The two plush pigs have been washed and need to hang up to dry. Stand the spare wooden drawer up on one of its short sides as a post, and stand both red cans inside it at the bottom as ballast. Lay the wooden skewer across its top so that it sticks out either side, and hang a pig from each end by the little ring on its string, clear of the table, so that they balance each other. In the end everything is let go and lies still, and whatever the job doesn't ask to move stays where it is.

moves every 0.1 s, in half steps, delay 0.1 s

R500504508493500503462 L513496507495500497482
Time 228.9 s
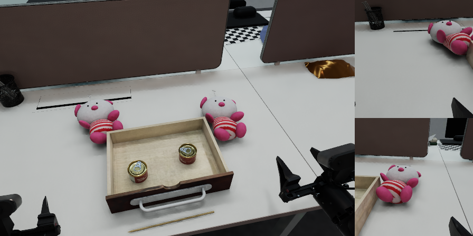C544 R565610334472503596596499528088 L417621310477520595597509522088

R499508516485500505461 L524494513487502493482
R498504528480498510475 L536482522482500490491
R498500538479496514494 L545478528480496490500
R496500546476494515500 L550480533476494489500
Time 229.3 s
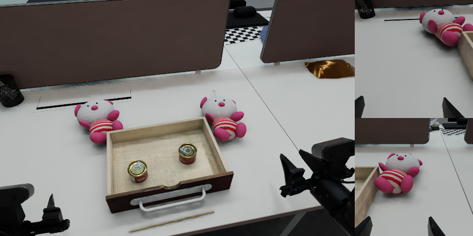C544 R565614338471516594596506528050 L423621313481533592598508518070

R494500550476494517500 L550482535474490486500
R492500556474492517500 L553488538472490486500
R491504562472492517500 L556494536470490488500
R492506566472490517500 L556496536469490490500
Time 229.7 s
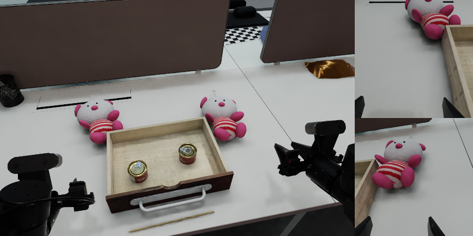C544 R565617348466533588594521529050 L435618321481551584598504519070

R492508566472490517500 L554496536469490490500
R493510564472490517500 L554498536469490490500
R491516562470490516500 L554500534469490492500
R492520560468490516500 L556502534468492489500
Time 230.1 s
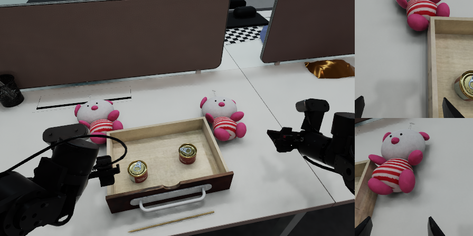C544 R564620361457545578589536528050 L446617329481568571597502524070

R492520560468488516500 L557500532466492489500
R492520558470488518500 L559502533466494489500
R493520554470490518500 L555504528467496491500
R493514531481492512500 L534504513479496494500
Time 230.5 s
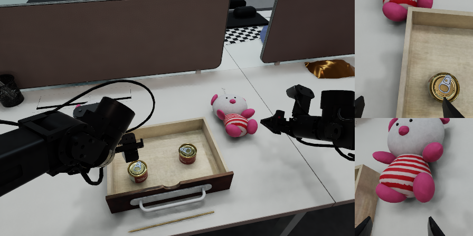C544 R563624372449554567584548525050 L456616337483580557596501527070

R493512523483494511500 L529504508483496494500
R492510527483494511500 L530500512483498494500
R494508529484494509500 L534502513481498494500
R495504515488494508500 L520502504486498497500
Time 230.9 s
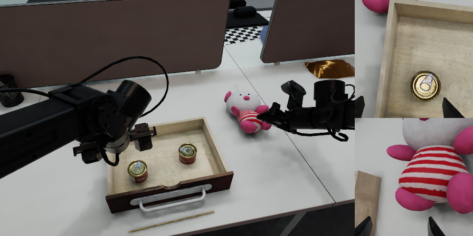C544 R563627379443558558579557521050 L464617341486588546596500529070

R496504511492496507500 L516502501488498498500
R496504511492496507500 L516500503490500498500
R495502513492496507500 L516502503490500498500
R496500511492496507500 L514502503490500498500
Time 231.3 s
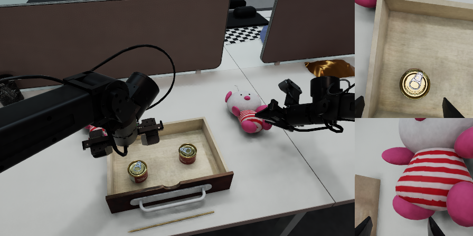C544 R563629383439560552577562518050 L468617344488591539595499530070

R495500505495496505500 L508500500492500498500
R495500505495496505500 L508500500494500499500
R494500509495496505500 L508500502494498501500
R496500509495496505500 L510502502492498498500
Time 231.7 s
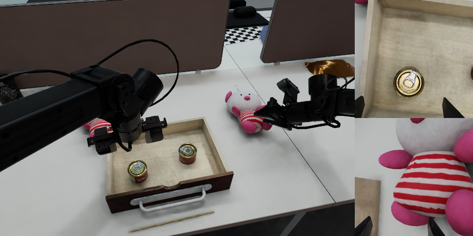C544 R562630386437561549575564516050 L470617345490593536595499530070

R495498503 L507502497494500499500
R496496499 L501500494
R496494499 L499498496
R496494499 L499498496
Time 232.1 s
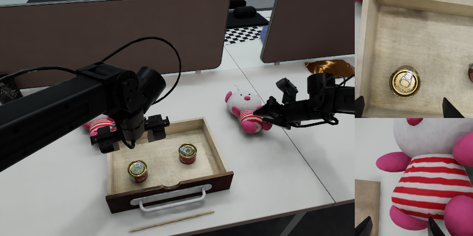C544 R562631387436561547574566515050 L471617346490594534595499531070

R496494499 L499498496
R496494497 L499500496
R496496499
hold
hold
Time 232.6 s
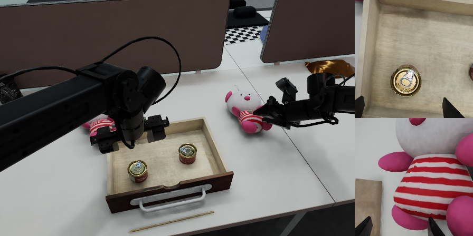C544 R562630387436560547573566516050 L471617345490594533595499531070

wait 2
R519486516502500498500
R540472535503500495500
R555488542503502495500 L500526498498496500500
R557516539 L501552496494494499500
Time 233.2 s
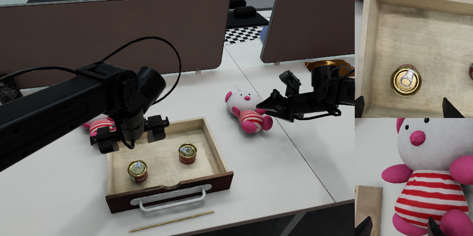C544 R566626392436560549574564518050 L471618345490594533595499531070

R550542535495500503500 L501570496492490498500
R542548535496498507500 L502572498493488496500
R524532521499498506500 L500546500496492497500
R504528521499498506500 L500542502498494498500
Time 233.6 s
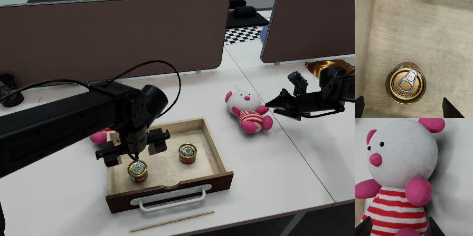C544 R576633399436560548573566516050 L471630343489596527593501536070

R490526527501498506500 L499542504
R488532528499500506500 L499546504498496498500
R485526521 L499538506
R484514517 L499530506
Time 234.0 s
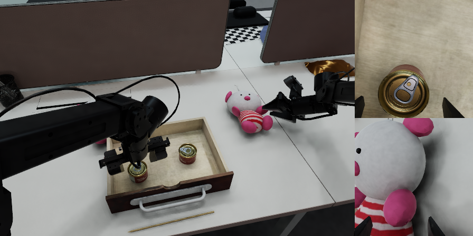C544 R575639403434558547571568516050 L472637344489596526593500538070

R485510515 L497526505
R489510512 L497520505
R494510511 L497518504
R494510511 L499518504
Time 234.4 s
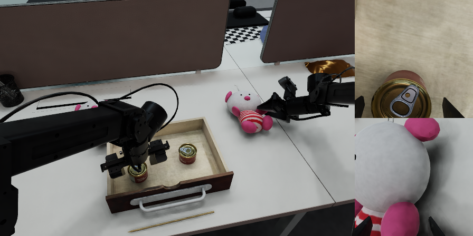C544 R572641405433557547570569517050 L471641344490596526592499539070

R494512511 L497520504
R496510507 L498514502
R503504505500502498460 L498506502500500500460
R508500502500502498460 L498500500500500500460
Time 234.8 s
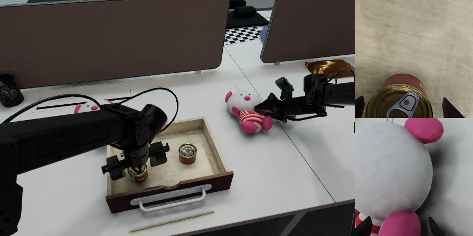C544 R570642406432557547570569517043 L471643345490596526592499539063

R508502502500502498465 L498500500500500500460
R506502501500502500472 L498500500500500500460
R506502501500502500473 L498500500500500500460
R506502501500502500474 L498500500500500500460
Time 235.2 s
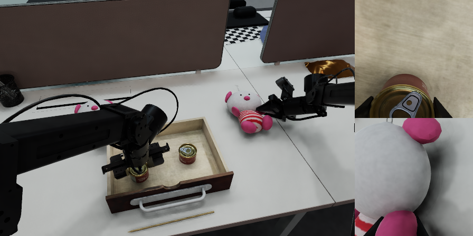C544 R570642406432557547570569517028 L471643345490596526592499539053

R504502501
hold
hold
hold
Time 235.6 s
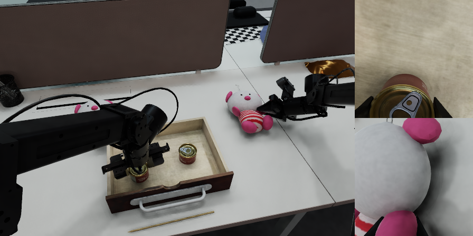C544 R571642406433557547570569517027 L471643345490596526592499539053

R518488500 L498470500
R533474499 L498440500
R527478499 L498448502
R517482487 L516452491500504502490
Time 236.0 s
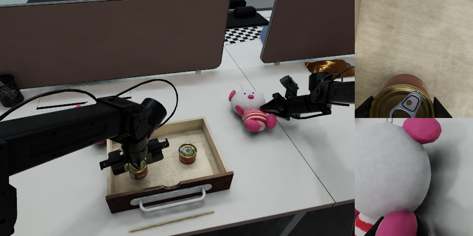C544 R573641406433558547571569516027 L471639344490596525592499539053

R509480477500494500490 L533450480498506502490
R512474474502494500490 L539444480500508502490
R511474466504494501490 L544456476498508502490
R511478455504494501490 L551462472498508502490
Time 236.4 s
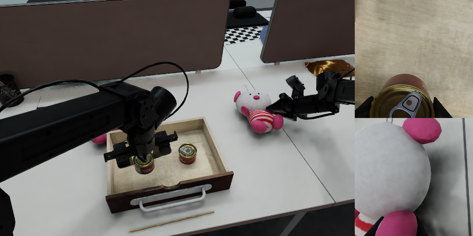C544 R578639403434559547572568515027 L478628342492596526594499534053

R505482464502494502490 L539478480500506502490
R501484464504494503490 L540484476498508502490
R500486453504494503490 L548480473498510502490
R499486467504494503490 L541484480500508502490
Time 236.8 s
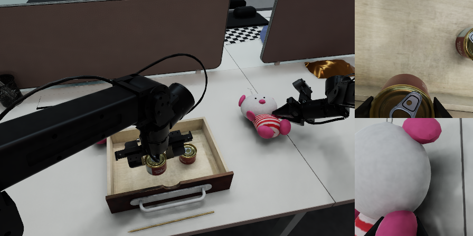C544 R580638395434559545572568516027 L486623337494597525596499529053

R503484466504494501490 L542490476500508502490
R505488454504494501490 L548490473500510502490
R508488444504494503490 L565488464500514502490
R511488445504494503490 L567490465500516502490
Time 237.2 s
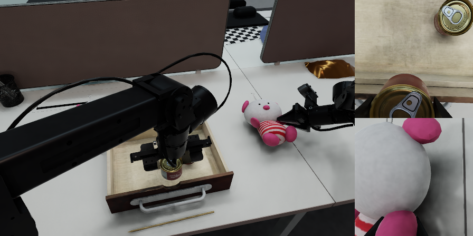C544 R582637387433560545572567518027 L497620332496597524598499521053

R513488446504494503490 L562496466499514504490
R511490445504492503490 L562500466501514504490
R509492445504492503490 L564504466501514504490
R508492442502492502490 L563506470503514505490
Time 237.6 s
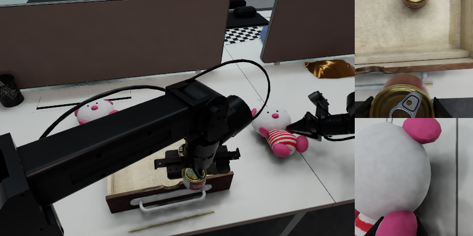C544 R586637377433560544572567519027 L510620325498597524599499511053

R508492442502494502490 L562510476505514505490
R508492442504494503490 L563512481505514503490
R506490444504494503490 L566520489505512503490
R506488444504492503490 L565524493505512503490
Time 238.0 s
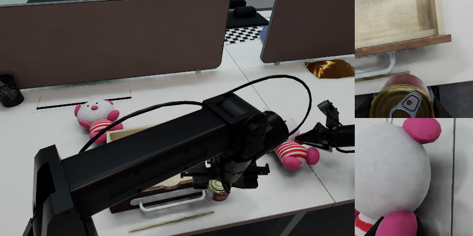C544 R590637367433561542572566520027 L523622320500597525600500501053

R506486444504492503490 L561532500506512501490
R506484442501494504490 L558536504506510501490
R508486444501494504490 L555542511506510499490
R507492446502494502490 L547546512504508501490
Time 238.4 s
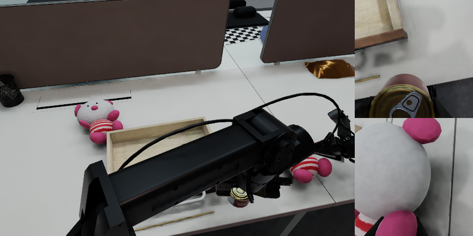C544 R592636358432561541572565523027 L534628319502597526600500495053

R500494463 L531530510504506501490
R497500473 L519528506
R499504477 L515528505504504499490
R501506478 L517532506
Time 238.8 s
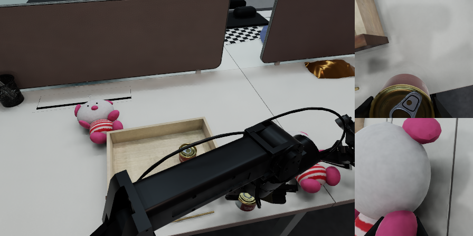C544 R594636351431561540572565525027 L540636321502596526600500492053

R499502484 L513520505
R497506487 L509514504
R496510489 L505518503
R496512491 L504514503
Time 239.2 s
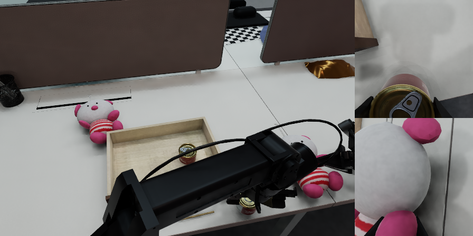C544 R595638348432561541572565525027 L542642321503596527600500491053

R498512491 L505510503
R497508493 L504504503
R495508495 L505500505
R495512495 L505502505
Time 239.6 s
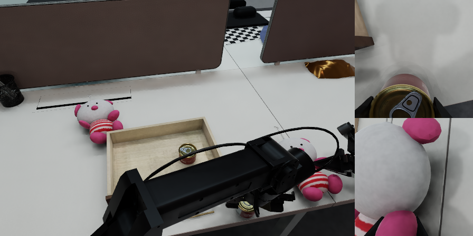C544 R595640347432561541572564525027 L542645321502596527600500491053

R495512495 L503504505
R495506497 L503500505
R496502497
R495500497
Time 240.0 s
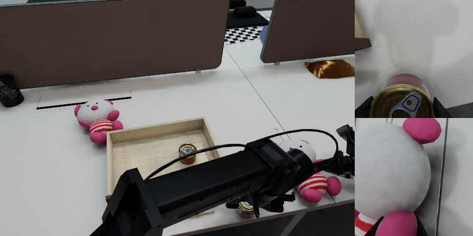C544 R595641347432561541572565525027 L542646321503596527600499491053

R495500497
R495500497
R495500497
R496500497
R496500497
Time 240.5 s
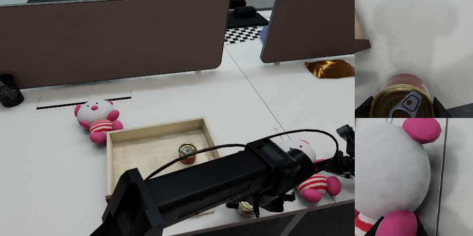C544 R595642347431560541572565525027 L542646321503596528600499491053

R496500497
hold
hold
hold
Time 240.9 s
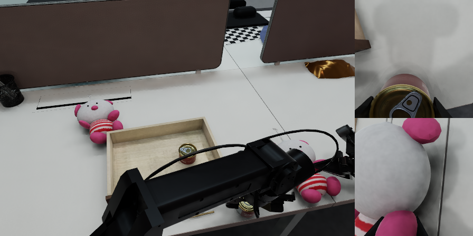C544 R594642347431560540571565525027 L543646321503596528600499490053

hold
hold
R500500500500500500523
R500500500500500500523
R500500500500500500519
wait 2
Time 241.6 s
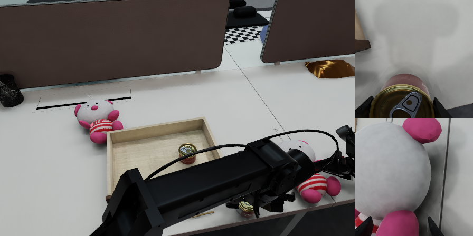C544 R594642347431560540571566525049 L543646322503596528600499490053

hold
hold
R519486490 L499480494500500500518
R535470481 L499462487500500500518
R530442472498502491521 L484438487502498500514
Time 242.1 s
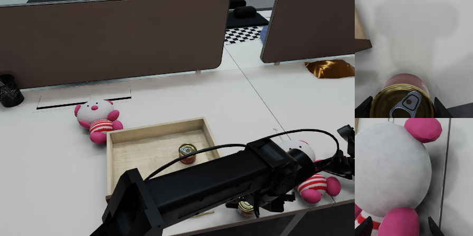C544 R596640346430560540571566525049 L542645321503596528600500490061

R511424466493504482521 L472428486
R479426475490506478512 L458438495506496501467
R458444487488510479500 L451458500506494501467
R457466493489510483500 L462474504506494501481
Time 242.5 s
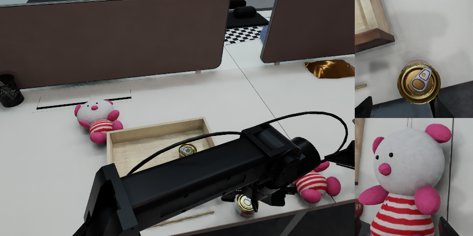C544 R596627341438567540578558523070 L537633319502595531600501490048

R457474499493512482500 L461478512508494500500
R449476502494512480500 L450482516510494500500
R465482503497510487500 L464484515509494498500
R466488507498512489500 L464486517509494498500
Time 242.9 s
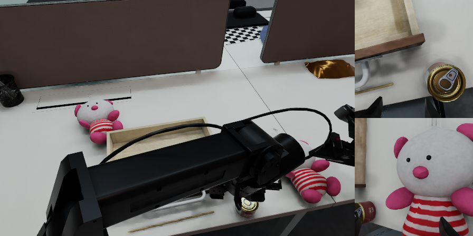C544 R586621340446574539584551518070 L529629320500594535600502493037

R451492508499512487500 L452490515510494500500
R438490512503512486500 L439488520512494500500
R440496514505514487500 L438486522515492499500
R441502516506514489500 L439490518515492497500
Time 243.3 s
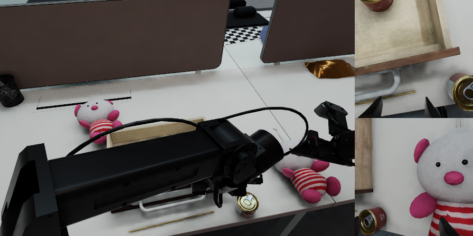C544 R575620340452578540588545516070 L519627323499591541600503498037

R441502520510514492500 L439492516515494499500
R441504520512514492500 L439494516516494499500
R440502522514514493500 L440494514517494497500
R440502524516514491500 L440496512517492497500
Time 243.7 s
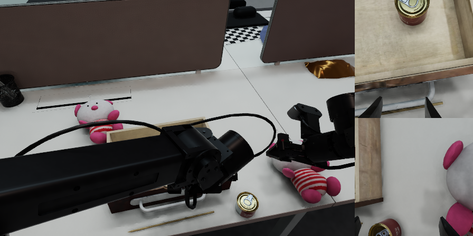C544 R559622341459580544591539515070 L505625325496586551600503503037

R440502524516514491500 L440496512517492497500
R440500524516516491500 L439498510516492499500
R440500524518516492500 L439498510516492499500
R438496524519516490500 L439500510516492499500
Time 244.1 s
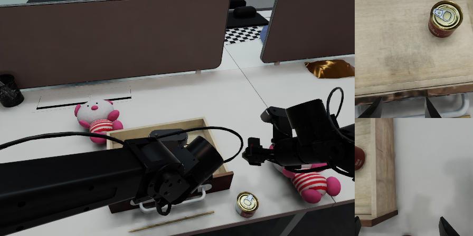C544 R546624342465579550594532514070 L492625326494581559600502508037

R438492524519516490500 L438500512516494499500
R436486523519518488500 L440500512516494499500
R436484523521518488500 L440500512516492501500
R436482521521518488500 L440500512514492501500
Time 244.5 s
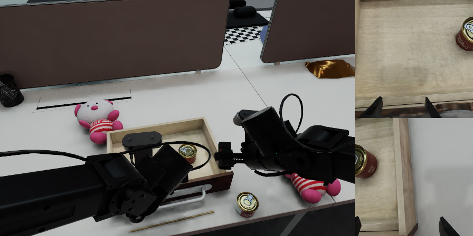C544 R534626343474579556597523513070 L481625327492575566599501512037

R437482519521518486500 L438500512514492501500
R439482518521518486500 L443500511514494501500
R448486516519516488500 L449500510512494500500
R466486515516514491500 L465500509510496500500
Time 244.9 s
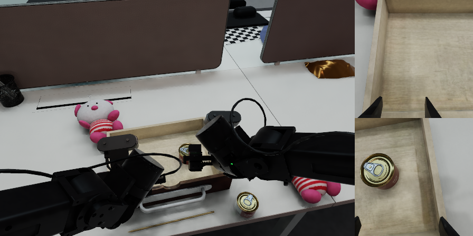C544 R520626344485575564599511510070 L468626328487569571598500517037

R472486515515512495500 L472500508508496502500
R477486514515512495500 L476502507506498501500
R477486514513510495500 L476502505506498501500
R483486513513510497500 L483500505
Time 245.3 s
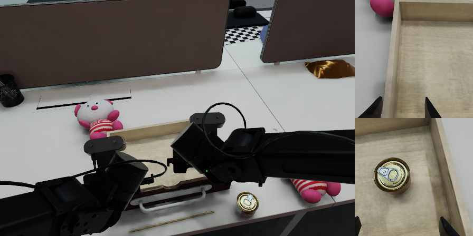C544 R512626345493572569600504507070 L461626329484565575598500520037

R489484512513508499500 L489500506504498499500
R491486512510508500500 L491502504
R491484512510508500500 L489502504502498500500
R489486512511508498500 L489502504504498501500
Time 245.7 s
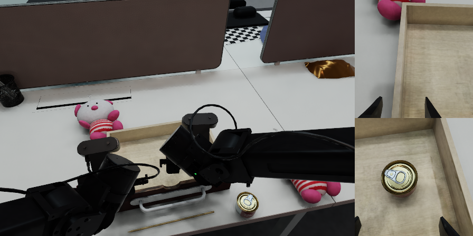C544 R509626345495571570600501505070 L458626329484563576598500521037

R487486512513508499500 L489502504
R492486511510508500500 L491500504
R498484510510508500500 L497500505
R504484511510506502500 L502502502
